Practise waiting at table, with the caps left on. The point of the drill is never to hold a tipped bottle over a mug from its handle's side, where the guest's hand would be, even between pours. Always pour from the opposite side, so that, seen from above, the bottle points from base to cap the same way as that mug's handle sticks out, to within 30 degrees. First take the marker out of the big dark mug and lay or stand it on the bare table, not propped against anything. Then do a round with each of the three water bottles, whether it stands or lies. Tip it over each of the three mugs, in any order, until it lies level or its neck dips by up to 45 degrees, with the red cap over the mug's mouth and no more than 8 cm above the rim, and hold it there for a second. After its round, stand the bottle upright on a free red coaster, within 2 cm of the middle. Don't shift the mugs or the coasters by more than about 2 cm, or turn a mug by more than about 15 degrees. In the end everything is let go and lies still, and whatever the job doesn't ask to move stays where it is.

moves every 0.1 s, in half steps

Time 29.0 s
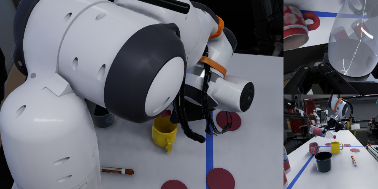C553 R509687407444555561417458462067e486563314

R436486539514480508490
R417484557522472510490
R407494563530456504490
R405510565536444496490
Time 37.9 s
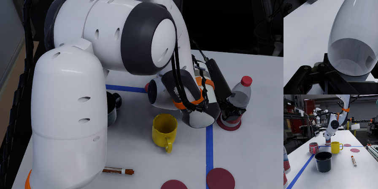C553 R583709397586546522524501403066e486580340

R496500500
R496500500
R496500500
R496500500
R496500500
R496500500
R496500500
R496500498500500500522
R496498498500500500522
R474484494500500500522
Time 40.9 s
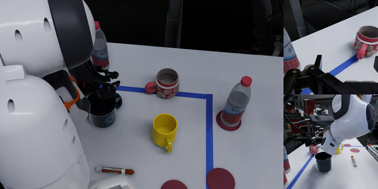C553 R475695417562541567572505430088e457564320

R348536547506476488500
R348540551508476488500
R348542553510474486500
R362544555512476486500
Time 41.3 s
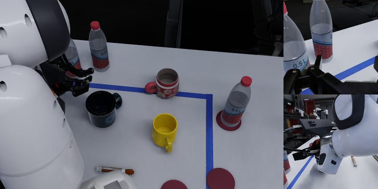C553 R450697424553535577582504443088e448570325

R377544557512476486500
R401540557510480488500
R418536555508484488500
R440528547508490490500
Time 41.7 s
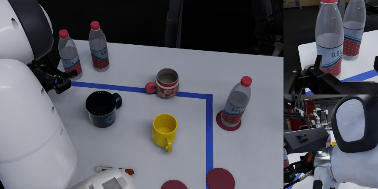C553 R430701432543527586589503455088e439578331

R456524538506492490500
R476520524504496492500
R492516514500498494500
R502512508500500494500
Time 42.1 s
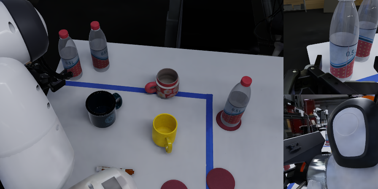C553 R425703435541525588590503457088e436581334

R506510506500500494500
R508510504500500494500
R510510502498502494500
R508510502498502494500
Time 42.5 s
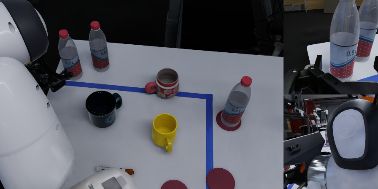C553 R425703435541525588591502458088e436582334

R508508504
R506504504
R506500502
hold
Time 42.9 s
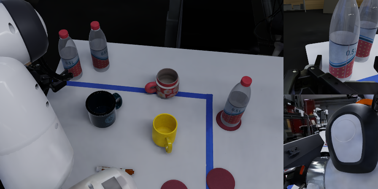C553 R425704436541524588590500457088e435583335

hold
hold
hold
hold
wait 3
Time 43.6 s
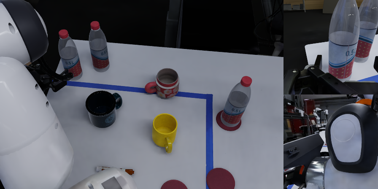C553 R426704436542524588590500457088e435583335

hold
hold
hold
hold
R510504522
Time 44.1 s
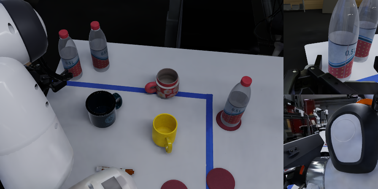C553 R426704436542524587590500457088e435583335

R520510544
R531520570
R537532590
R533540594
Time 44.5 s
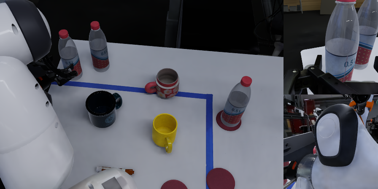C553 R430703441544523587589500455088e436584336

R529546588
R517544570498494502500
R506538552498494502500
R496532534498492500500
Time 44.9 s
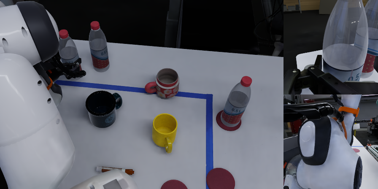C553 R435706452545524586589500454088e438588341

R492526522498492500500
R490524516498492500500
R492522514498494502500
R492520514498494502500
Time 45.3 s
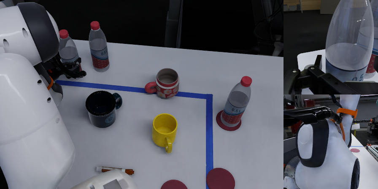C553 R435707453544524587589500455088e437589342

R496518512
R500514508
R500510504
R498504500
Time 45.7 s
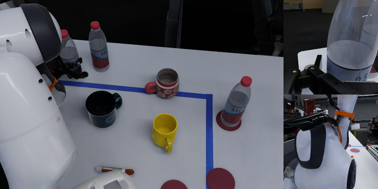C553 R435709454542525587590499457088e438591343

R494500498
R494498496
R498496496
R502496498
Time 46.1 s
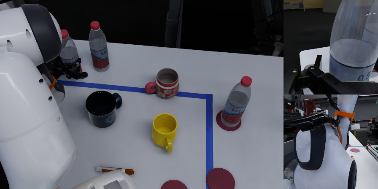C553 R434710454542525588590500457088e438591344

R504496498
R504496498
R502496498
R502496498
R502496496
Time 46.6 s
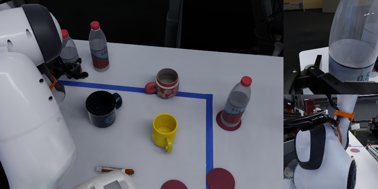C553 R434710454542525587590500457088e438591344

R502496496502500500460
R502496496502500498460
R502496496500500498460
R502496496500500498460
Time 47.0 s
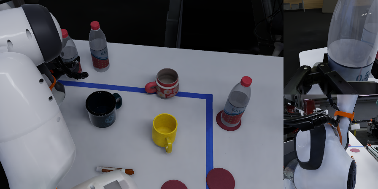C553 R434710454542525587590501457067e438591344

R500496496500500498460
R500496496500500498460
R500496496500500498460
R500496496
R500496498
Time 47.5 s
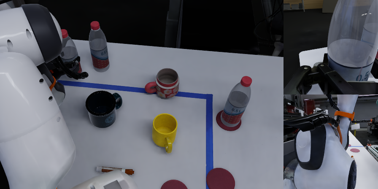C553 R434710454542525587590501457067e438591344

R500498498
hold
R500484498
R500472500
R500450500
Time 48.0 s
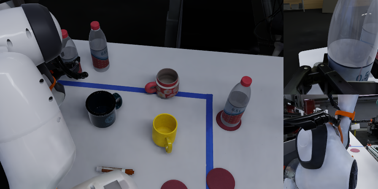C553 R434709454542524587590500457067e438590343

R500430502
R514410488490502500490
R530400470480504502490
R541398436460514508490
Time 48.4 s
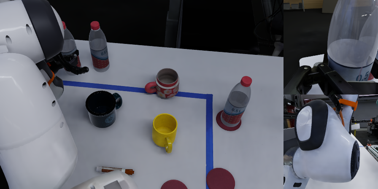C553 R435700453542525587590499457067e441584339

R549398408444522515490
R533412390436528521490
R513424382434530527490
R493450384436530533490
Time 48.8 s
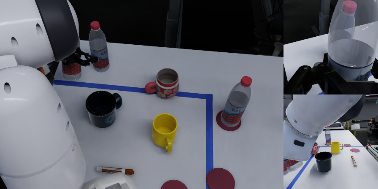C553 R441687437552555565582490443067e452568324

R483470390438528537490
R481488398440526543490
R483496406444526549490
R485502416448524554490
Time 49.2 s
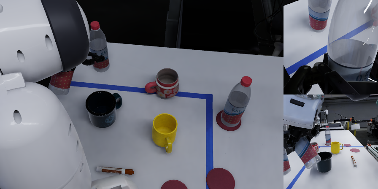C553 R440686418548581534573485433067e457562314

R487502422451524556490
R487502428455522560490
R487502432459520564490
R489502434463518566490
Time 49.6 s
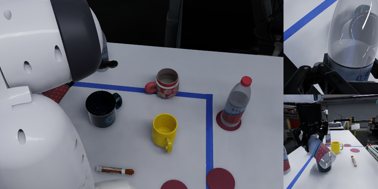C553 R440689404525597504567486427067e461560310

R491502436465518568490
R495500438469516568490
R499500440469516568490
R502498448473516564490
